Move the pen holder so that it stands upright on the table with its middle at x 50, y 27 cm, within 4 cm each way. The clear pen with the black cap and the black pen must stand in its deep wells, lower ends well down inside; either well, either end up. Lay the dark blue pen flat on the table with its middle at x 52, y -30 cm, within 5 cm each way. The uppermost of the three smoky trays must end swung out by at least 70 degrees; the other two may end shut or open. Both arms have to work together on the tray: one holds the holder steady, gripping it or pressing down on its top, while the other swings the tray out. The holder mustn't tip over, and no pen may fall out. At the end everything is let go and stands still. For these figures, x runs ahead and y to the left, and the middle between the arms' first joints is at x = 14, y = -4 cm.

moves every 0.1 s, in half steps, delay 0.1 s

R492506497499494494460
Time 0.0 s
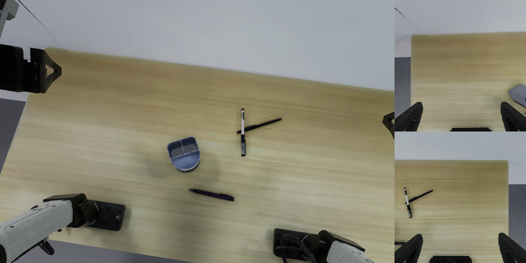C575 R596601280506589545599500487094 L421599306507588547599501483094

R483514492498490488460
R448536479495476482461 L498500500500496500500
R420546465495464477481 L494500501500492500500
R394550455496454472491 L503510493496480499460
R386554452498452472500 L510518486492468497460
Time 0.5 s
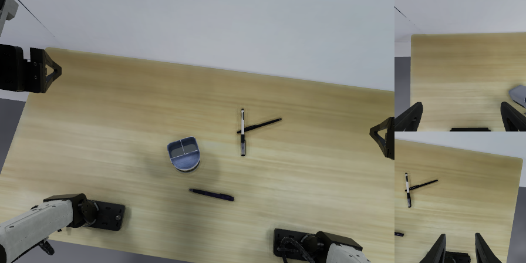C575 R585610277503592539600495503036 L421599306507588547599500485085

R380562455496450472500 L548538471485458494460
R379566459496452474500 L577548457481448493476
R375566462497450478500 L607560442477448491485
R373568464497450480500 L618562434474446490500
R371570462495448480500 L621570430468446490500
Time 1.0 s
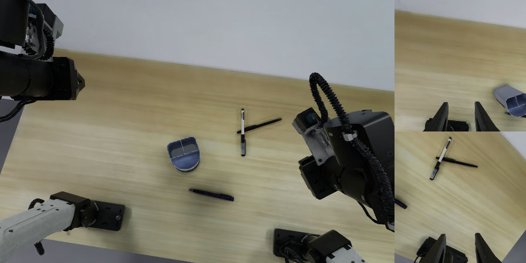C575 R554624265500595533585483550036 L439608300504593537600496500032

R365578463493444479500 L625578431463448493500
R365582461493442477500 L626586433459450496500
R366582457493438477500 L625588431457454498500
R369582458493440479500 L626582433461458498500
R369580458493438479500 L632578434463462495500
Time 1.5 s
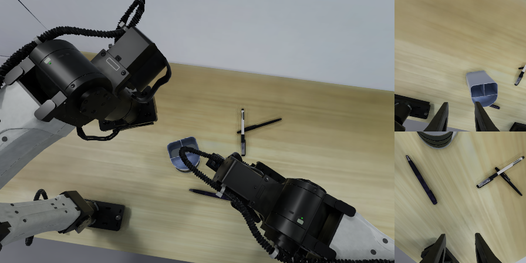C575 R524642254501597522552480583036 L469623288502599516598495520032

R387574472495448482500 L616574449471472494500
R398564480497458490500 L600568463479480493500
R442548492499474494500 L555552478485488496500
R477536495499486494500 L520542483490496503500
R494516499499494496500 L498528484493498505500
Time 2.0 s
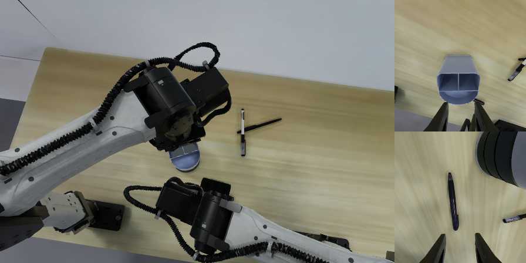C575 R506658248506598518524481595036 L488638280501600502595498531032

R502508498499496496500 L492520485493500507500
R507508495499496492500 L494512487493500505500
R509508495499496492500 L494508489495500505500
R509508495499496492500 L494508487493500505500
R509508495499496492500 L494508487493500505500
R509506495499496492500 L492508487493500505500
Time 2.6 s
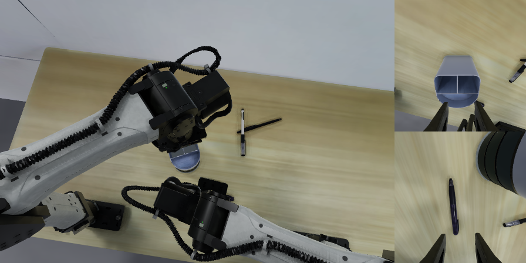C575 R505659248505598519524480595036 L489640280501600501595499531032

R509504495499496494500 L492508489495500505500
R510502497 L491504491497500505500
R510500499 L493502493
R510500499 L493500495
R510500499 L493500495
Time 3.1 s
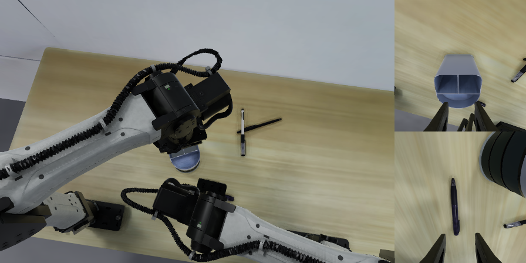C575 R504660248506598519522481596036 L489641279500600500595500531032

R508500499 L493500497
R508500499 L495500497
R504500501
hold
hold
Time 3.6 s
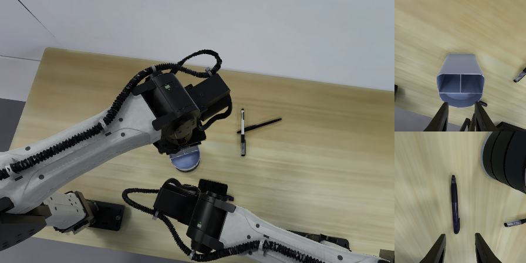C575 R506660247507598518521481596036 L488641278499600499595501531032

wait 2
R490508501497500507500
R480520501495498511500
R478546503490496514500
R472566504486496518500
R478580503484498516500
R483582507484500514500
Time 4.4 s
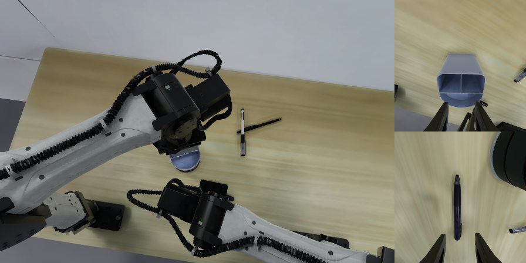C575 R507667247508598516518483597036 L488641278499600499595501531032

R485568506488502514500
R485554506492504511500
R482534505494504511500
R482524503493504509500
R486524502493504509500
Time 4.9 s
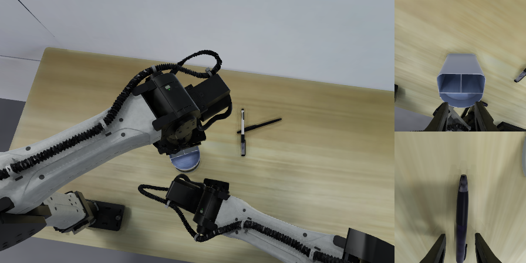C575 R509676247509599512518487597036 L488641278499600499595501531032

R486522500493504507500
R488522500493504507500
R490522499493504507500
R490518499493504507464
R490514499493504507464
R488512502495504507487
R486512504495504507489
R490512501495504507489
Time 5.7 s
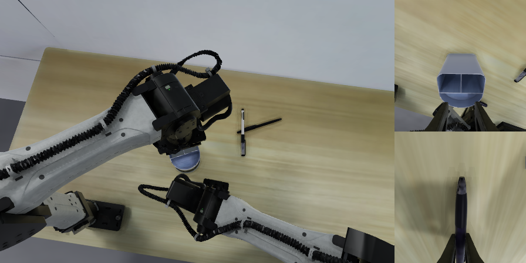C575 R509677247508599511518488598011 L488641278499600499595501531032

R494512501493504505489
R501500496492504501490
R509488493492504497490
R511458490492506497490
R509428491491506495490
R484414500495504509490
R459408510501504520490
R465430507501504522490
R474452504498504516490
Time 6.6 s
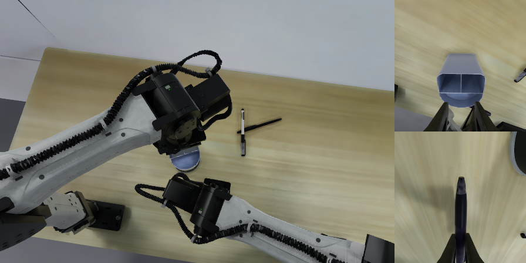C575 R510669246511599509518489598011 L488641278499600499595501531032

R484470498498504512490
R482472499498504512490
R480472501498504512490
R480472501498504512490
R480474503498504512490
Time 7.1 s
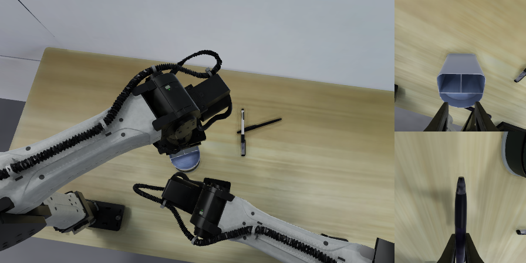C575 R509667247511599510518489598011 L488641278499600499595501531032

R484480502497504510490
R492490501499504506490
hold
hold
hold
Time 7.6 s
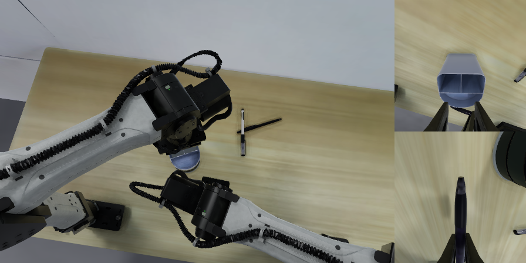C575 R507663247506599509519490598011 L488641278499600499595501531032

hold
L507506505502500498500
L513514508503500493500
L520532509503500493500
L528544512507502491500
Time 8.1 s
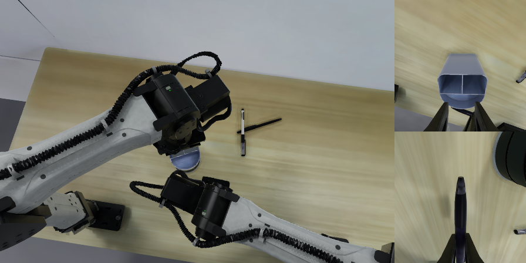C575 R507663247506599509520490598011 L487643278498600499595502531032

L528552512506502489500
L526558510505502491500
L520554509503500493500
L515548508503500493500
L511538506501500496500
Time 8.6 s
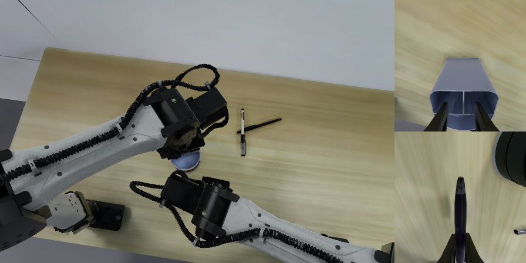C575 R507663247506599509520490598011 L487652277498600499595502530032

L509530505
L511518506502500498500
L511512506
L511508506502500498469
L511508506502500498469
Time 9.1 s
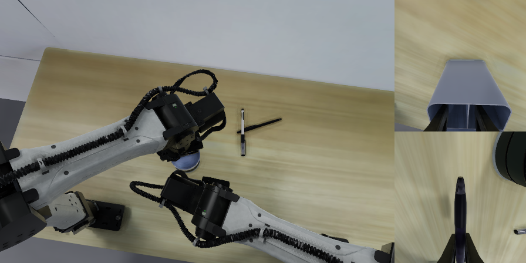C575 R507663247506599509520490598011 L486656276498600498595503530022

L511508506502500498488
L509508507
L505508503
L502508502500500502500
L495494497497500505499
L489482494495500507499
L489456494495500507499
L489430494497500507499
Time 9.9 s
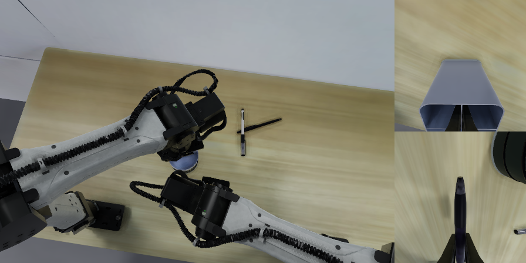C575 R507663247506599509520490598011 L486655276497600497595504530002

L502424502502500500499
L511434508505500493499
L505456503
L498468500
L496472501
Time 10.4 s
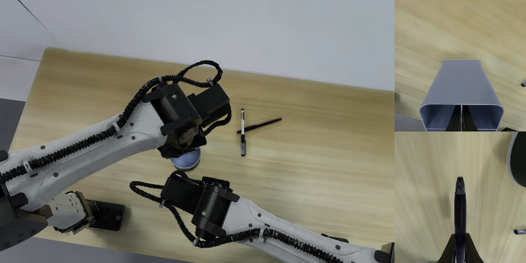C575 R507663247506599509520490598011 L488648277498600498595502530002

L498472500
L500472502
L500476502
L498480502
L498488500
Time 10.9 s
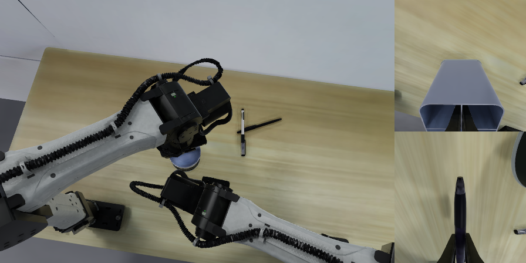C575 R507663247506599509520490598011 L488646277498600498595502530002

L498488500
L500492502
L500496502
hold
hold
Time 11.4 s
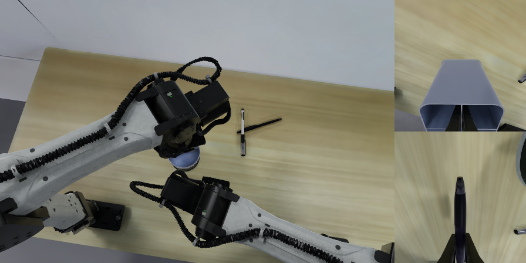C575 R507663247506599509520490598011 L488644277499600499595501530002

hold
L488502514500488500499
L475502524500476500499
L440502549500450500499
L407502572500430500499
L377508587498414502499
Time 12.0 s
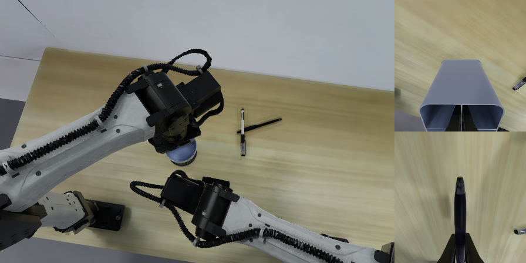C575 R507663247506599509520490598011 L483643282500600499590500544002

L366514590496408503499
L364518591494406503499
L365518588494406503499
L368518590494406503499
L372518595496406501499
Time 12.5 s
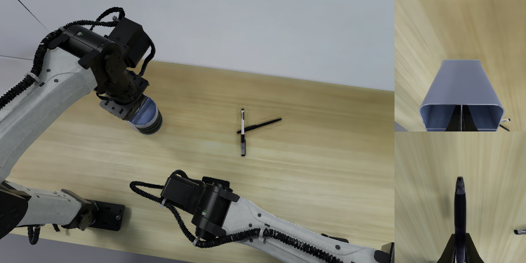C575 R507663247506599509520490597011 L455642302501600501546499589002

L389528599498418500499
L403542597498430500499
L440562571498456500499
L466576556502474500499
L486576530500490500499
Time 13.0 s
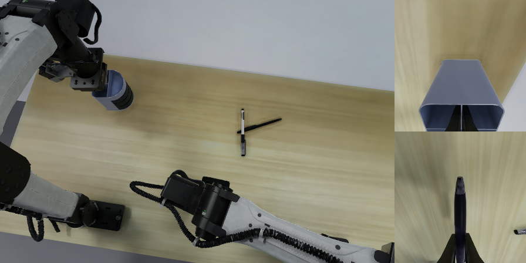C575 R507663247506599509520490597011 L434645319501600501499499600002

L494576513496496501499
L496568501492498501499
L495558497490498501499
L496546499492498501499
L496542503494500501499
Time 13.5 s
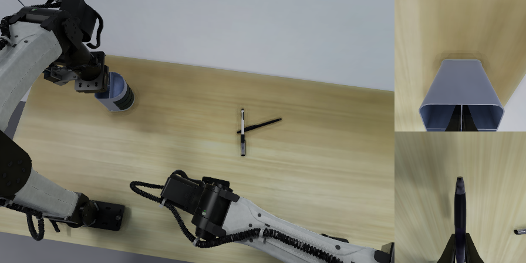C575 R507663247506599509520490597011 L434651320501600501496499600002

L496542503494500501499
L496542501492500501499
L496540501492500501499
L498540500492500501499
L498536500494500501499
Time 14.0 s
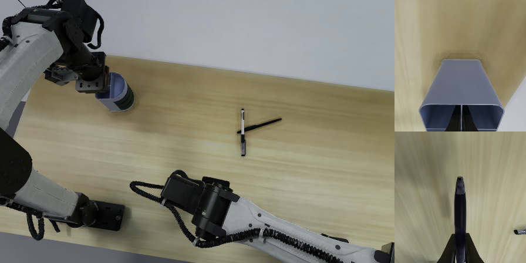C575 R507663247506599509520490597011 L434652320501600501496499600002

L498522500
L498506502
hold
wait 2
R512502512500506500490
R524502523500512500490 L500500500
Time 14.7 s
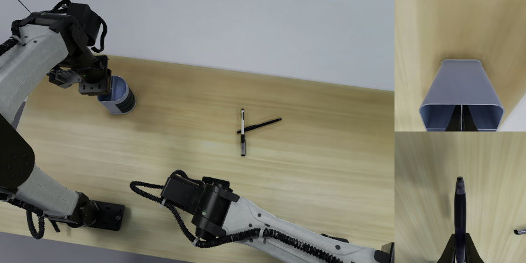C575 R507664247506599509520490597011 L434656320501600498496502600002

R558500554500526500490
R582496577500536502490
R605492596503548504490
R614492603503550504490
R616494604502552502490
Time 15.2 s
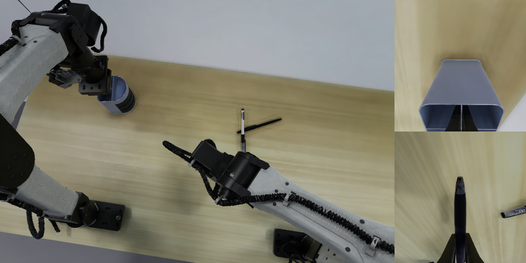C575 R523665261509599506545491589011 L434656320501600498496502600002

R618496604502552502490
R616498602500552502490
R614498605500554500490
R609498611500554500490
R609502613498556498490
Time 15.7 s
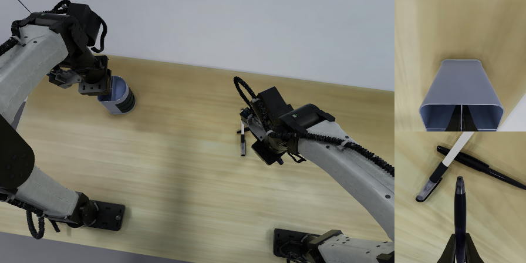C575 R551664283510599503579490561011 L434656320501600498496502600002

R609506611498554500490
R609510608498554500490
R588526590498542500490
R565542573500532500490
R534558538496516501490
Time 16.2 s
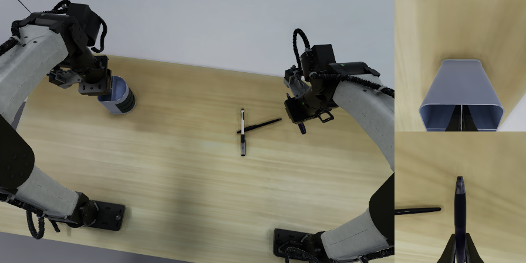C575 R574666306510599503595490528011 L434656320501600498496502600002

R513564522498508500490
R502550512498502500490
R500542500494502499490
R499534492492502499490
R499530492492502499490
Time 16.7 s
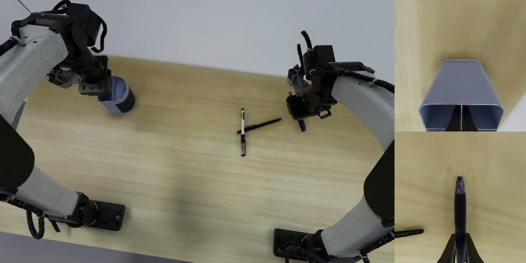C575 R577673309510599502596490525011 L434656320501600498496502600002

R499526492492502501490
R499526494494502501490
R499526494494502501490
R499524494494502499490
R499520494494502499490
R499512496
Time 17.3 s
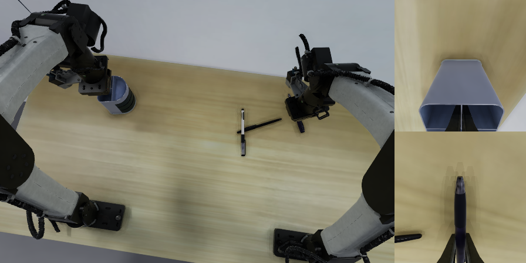C575 R577675308510599500596490524011 L434656320501600498496502600002

R500504498
hold
hold
R499500496498500500525
R499500492496500501525
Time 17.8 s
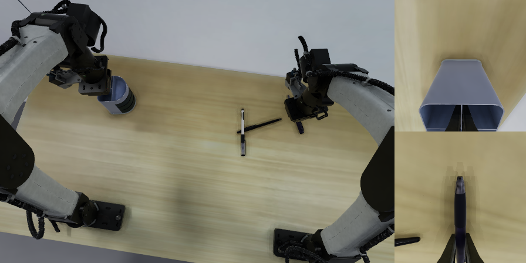C575 R577676308510599499597490524016 L434656320501600498496502600002

R498486484492500501519
R495472479490500501500
R485442482493496505500
R475414494497494510500
R435394528518482524540
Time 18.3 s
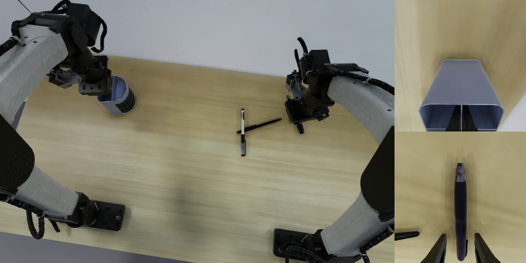C575 R577675306510599495597491524035 L434656320501600498496502600002

R402384551535472535540
R352386556549456547539
R317390565561444556520
R301400565565438559510
R300410553565436561500
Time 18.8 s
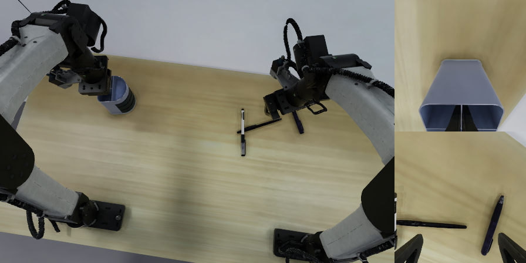C575 R557663312488599511592506540093 L434656320501600498496502600002

R303414547563436562500
R303406547566436563500
R301394547568436565500
R300388545570436565500
R301392537568434565500
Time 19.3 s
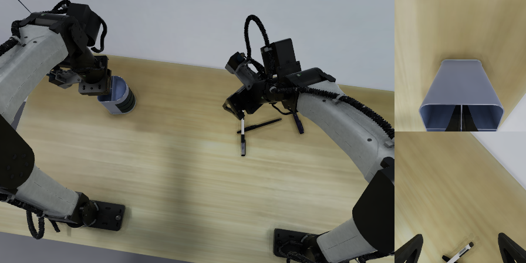C575 R522656318451583526568518571093 L434656320501600498496502600002

R304402530566434565500
R308420526560434564500
R312422525560436562500
R320418524558440562500
R327412521556444563500
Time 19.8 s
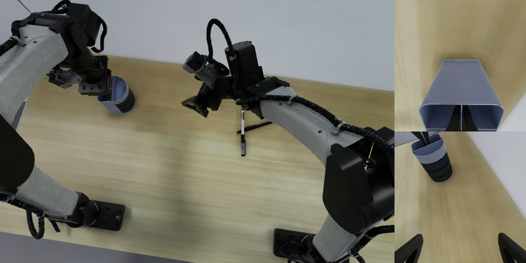C575 R486652321417552519531514594093 L434656320501600498496502600002

R348432512545450558500
R365456503534456554500
R382480497523462545500
R392494493518466540500
R400492494515472532500
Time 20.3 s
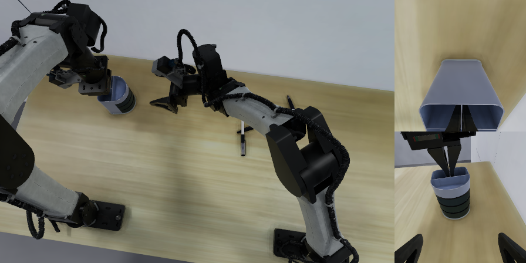C575 R464657323405530505508509599093 L434656320501600498496502600002

R408488495514478526500
R419474496515486520500
R427468496514492514500
R433464496516494512500
R433464500516494512500
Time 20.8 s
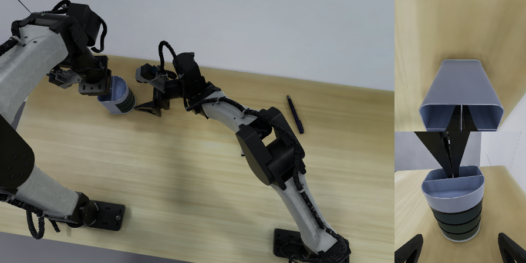C575 R450663322403523497499509600093 L434656320501600498496502600002

R446470502514496510500
R458476500511498508500
R472480500509500505500
R480478503509500505500
R482474505509500505500
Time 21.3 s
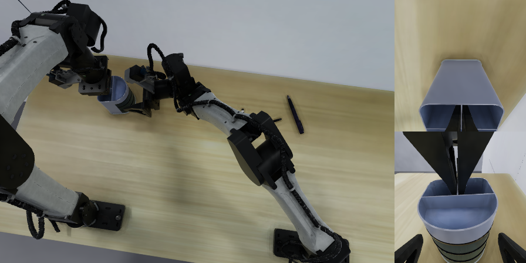C575 R443663321402520495496506600093 L434656320501600498496502600002

R484472504509500507500
R484474502509500505500
R484476502509500505500
R486478502509500505500
R490484499507500503500
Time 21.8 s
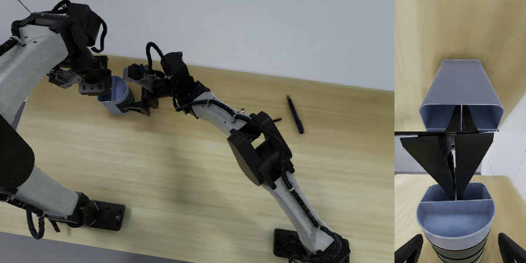C575 R442661322402519495496505600093 L434656320501600498496502600002

R494494499
hold
R501496504
R501496504
R500498502
hold
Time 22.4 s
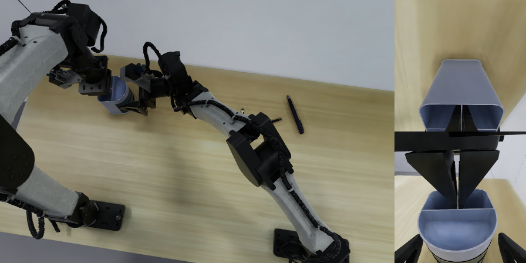C575 R441659322402519496496503600093 L434656320501600498496502600002

hold
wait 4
R502500502502500502469
R502500502502500502469
R501496506502502502484
R499494510505504503490
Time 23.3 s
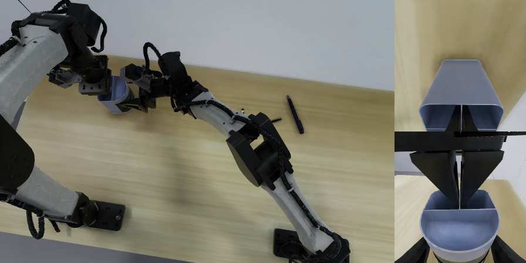C575 R441659321402518495496502600073 L434656320501600499496501600002

R501486520507518505490
R504478530509530509490
R515472532508552511490 L501500496
R526468537507574509490 L501500494
R535472535505590503490 L501500494
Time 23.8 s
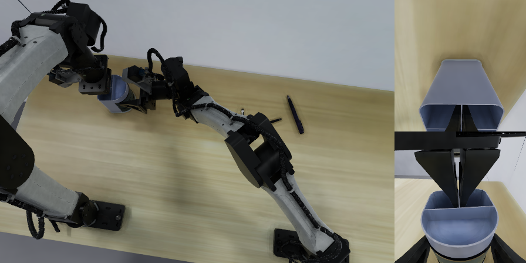C575 R441660322401514504505501600073 L433656321501600500496500600002

R541476532502596502490 L501500494
R546482528500598500490 L501500494
R552488525498600498490 L501500494
R555494518497600494490 L501500494
R560500511495600493490 L501500492
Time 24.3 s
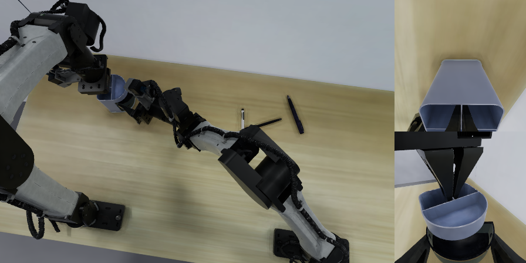C575 R445659320413514548549501587073 L433656321500600500496500600002

R563506505493598491490 L503500492
R566510498490596489490 L505500491
R568514492490594487490 L505500491
R569518486489592483490 L505500491
R564522483489590481490 L501500492
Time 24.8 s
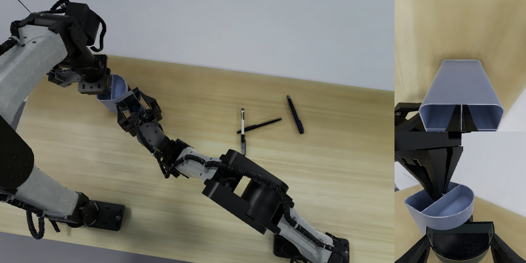C575 R448660316447514583584502554073 L433656321501600500496500600002

R560524479489588481490 L497500496
R548522481493582483490
R537520478496574484490
R518512483497552490490
R498502488497530494490
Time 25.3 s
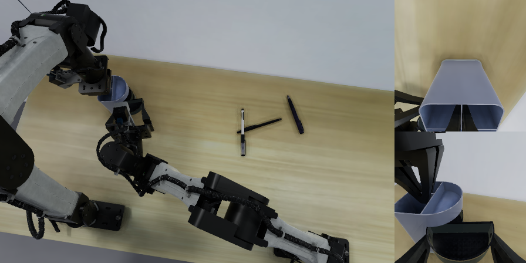C575 R449659311487517598599501513073 L434656320501600499496501600002

R501502492497516494490
R501502496497508494490
R505502495497504492490
R506502497497502492490
R506502497497502492490
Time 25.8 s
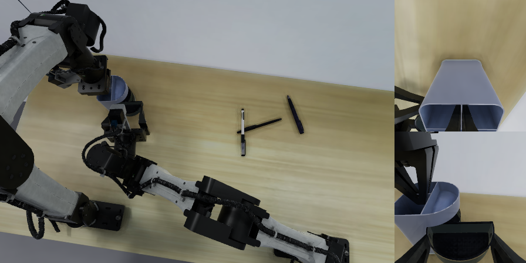C575 R448659310496517599600502504073 L433656320501600499496501600002

R503502495497502492490
R506502497497502492490
R504502497497502492490
R504502497499500494490
R504504497499500494490
R504502497499500494490
